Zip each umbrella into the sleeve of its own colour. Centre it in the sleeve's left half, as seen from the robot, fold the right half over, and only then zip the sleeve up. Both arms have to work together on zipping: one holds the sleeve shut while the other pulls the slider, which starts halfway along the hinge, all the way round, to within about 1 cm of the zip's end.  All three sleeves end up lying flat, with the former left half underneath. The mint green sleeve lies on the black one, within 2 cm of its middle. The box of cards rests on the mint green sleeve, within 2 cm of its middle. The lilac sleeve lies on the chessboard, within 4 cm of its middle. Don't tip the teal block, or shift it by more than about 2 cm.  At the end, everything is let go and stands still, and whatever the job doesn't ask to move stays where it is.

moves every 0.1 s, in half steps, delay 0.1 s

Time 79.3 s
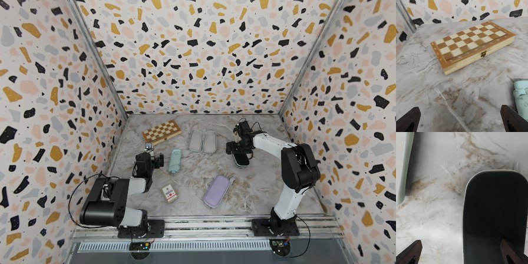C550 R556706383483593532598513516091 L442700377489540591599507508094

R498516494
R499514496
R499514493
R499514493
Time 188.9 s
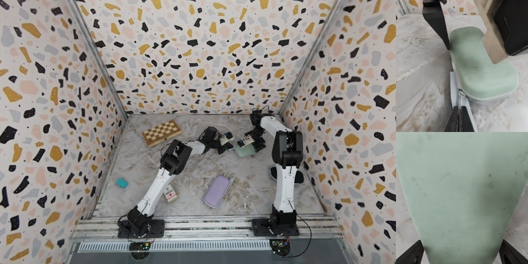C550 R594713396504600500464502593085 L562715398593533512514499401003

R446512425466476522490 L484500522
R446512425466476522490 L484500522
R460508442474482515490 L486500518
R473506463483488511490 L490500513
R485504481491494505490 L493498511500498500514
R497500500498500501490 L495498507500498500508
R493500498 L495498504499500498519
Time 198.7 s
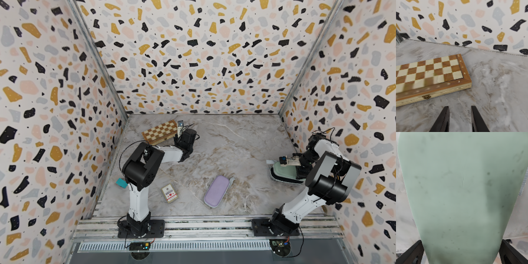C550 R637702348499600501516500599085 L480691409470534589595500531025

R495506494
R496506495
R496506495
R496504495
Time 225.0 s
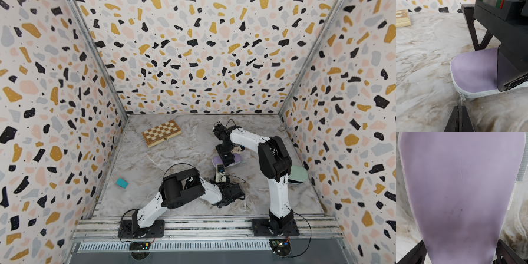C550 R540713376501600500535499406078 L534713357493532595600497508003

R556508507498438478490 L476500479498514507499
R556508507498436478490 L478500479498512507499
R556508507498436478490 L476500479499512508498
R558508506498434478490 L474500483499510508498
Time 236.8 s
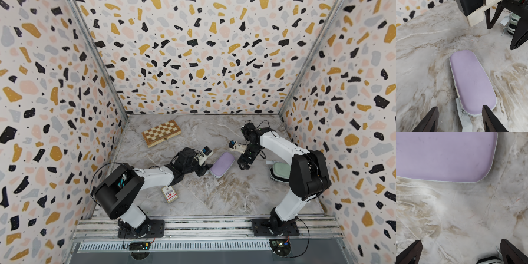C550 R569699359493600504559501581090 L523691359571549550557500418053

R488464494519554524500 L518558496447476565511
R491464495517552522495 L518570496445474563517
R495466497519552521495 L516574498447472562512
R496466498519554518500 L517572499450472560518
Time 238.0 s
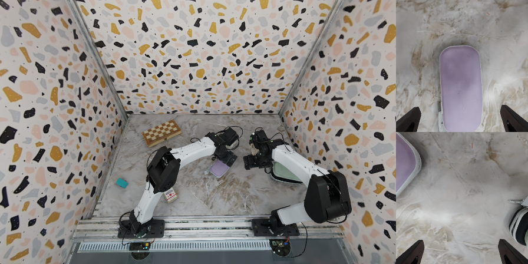C550 R577698354502598521599496509086 L543695367530590532576498435093

R503470498521554511500 L481534489491498515500
R503470498521552511500 L483532488493498513500
R503470495520552510500 L488524491495500509500
R496474495517536509500 L495512494
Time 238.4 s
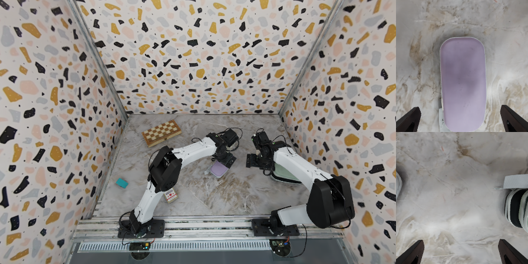C550 R580697354511596524598494480086 L541699366524593529577500436093

R495474494516532508495
R495476494515528509495
R497476492515528509500
R495478494515520509500
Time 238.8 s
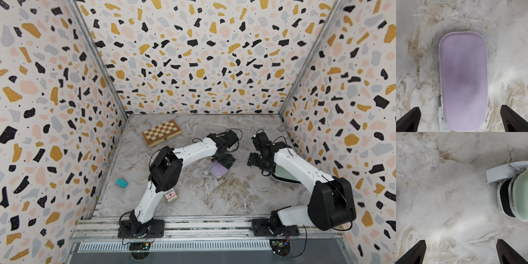C550 R583696354516595525593494464082 L540700365523593528577501436094

R497478492513520507500
R497476492513522507500
R497476492513522507500
R492478493512516509500
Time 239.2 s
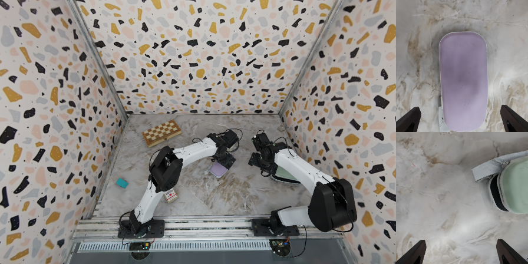C550 R585696354521595525587493452082 L540700365523593528577501436094

R488478497512508509500
R484478500510502510500
R483478501510498510500
R480480500510496510500
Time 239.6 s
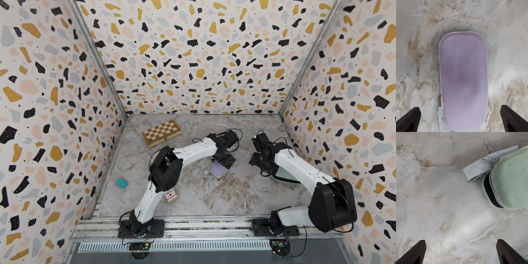C550 R586695353524594524583493444082 L540700365523593528577501436094

R481478502510496510500
R481482502509496508500
R486490501503496508500
R487498500501496507500
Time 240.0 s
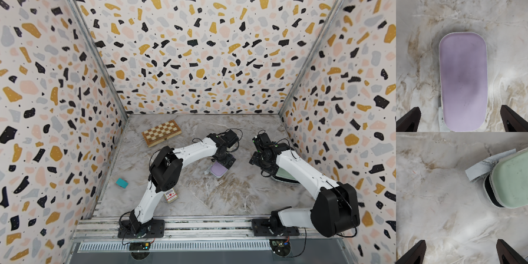C550 R585693353522593528583497445082 L540700365523593528577501436094

R491500502
R494500502
hold
hold
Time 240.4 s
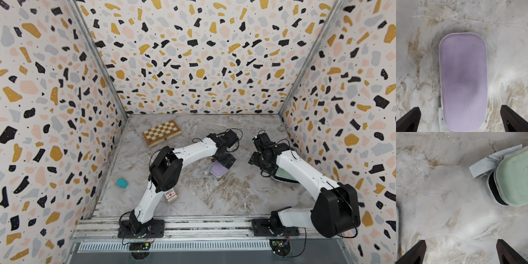C550 R584693353519594528584499445082 L541700365523593528577500436094

hold
R502498503
R502498503
R500498503
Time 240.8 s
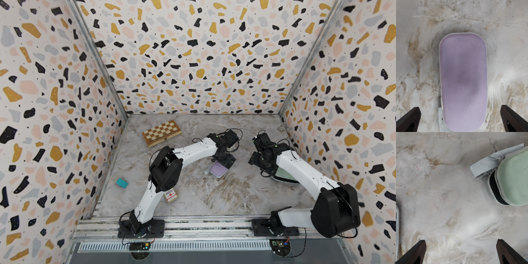C550 R584693353519594528584499446082 L541700365523593528577500436094

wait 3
L502510499
L504520499500498500500
L507538499
L510550500
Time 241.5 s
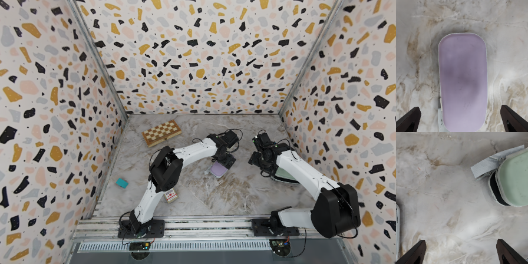C550 R584693353519594528584499446082 L541701365524593529576500436094

L510548503
L508544504
L508534507
L508528507
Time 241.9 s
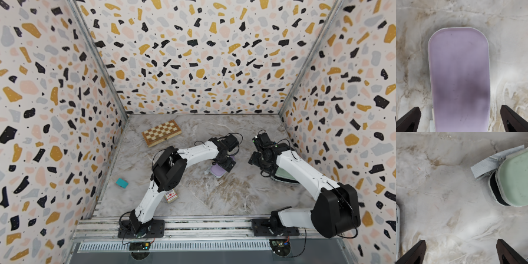C550 R584693353519594528584499446082 L542707364523593528576500435094

L505528506
L502524503
L501524502
L501524504
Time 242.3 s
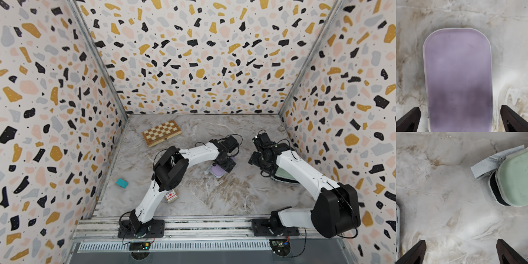C550 R584693353519594528584499446082 L543710365524593528576500435094

L501526504
L500526503
L498520501
L498514501
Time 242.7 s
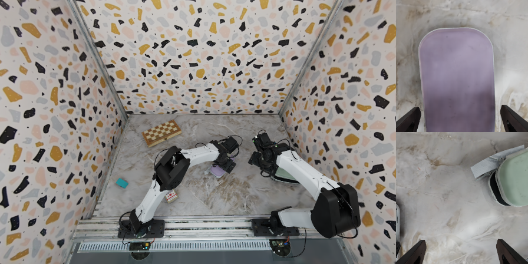C550 R584693353519594528584499446082 L543713365524593529576500436094

L498510501
L497510502
L496510501
L496510501
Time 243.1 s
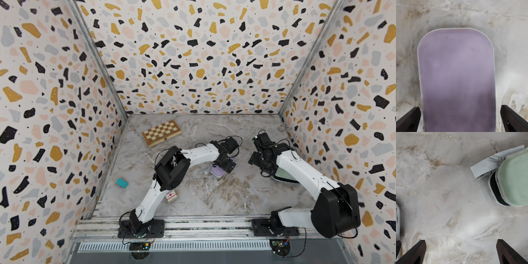C550 R584693353519594528584499446082 L544713366524593529577500436094

L496506501
L498502501
hold
hold
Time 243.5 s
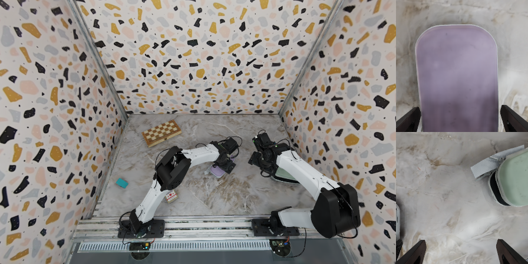C550 R584693353519594528584499446082 L543714366523593528577500436094

hold
L500500500500498500460
L500500500500498500460
L500500500500498500460
L500500500500498500460
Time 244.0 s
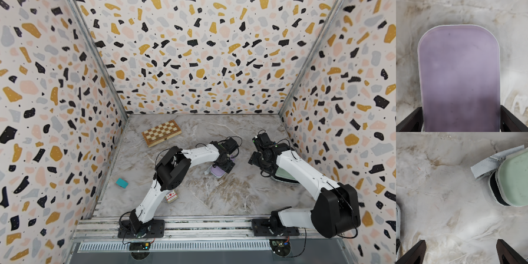C550 R584693353519594528584499446082 L543714366523593529577501437084

L500500500500500500460
L500486500
L500472500
L492446503
L489418509
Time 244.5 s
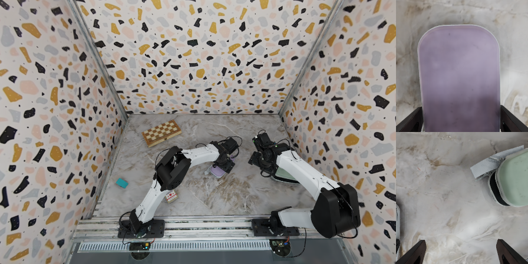C550 R584693353519594528584499446082 L543714366523593529578501437084

L469412525502498499490
L455410543505496493490
L448414551508496491490
L438414557509496488490
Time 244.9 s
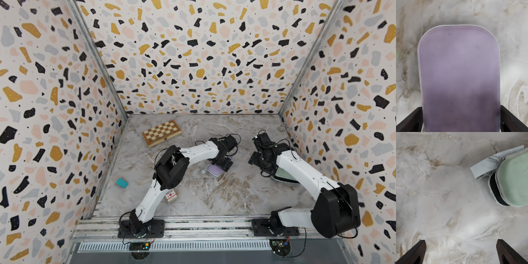C550 R584693353519594528584499446082 L537712367517595525579502439084

L436412555510498487490
L436418551510502487490
L457428539510504487490
L457432539510504487490
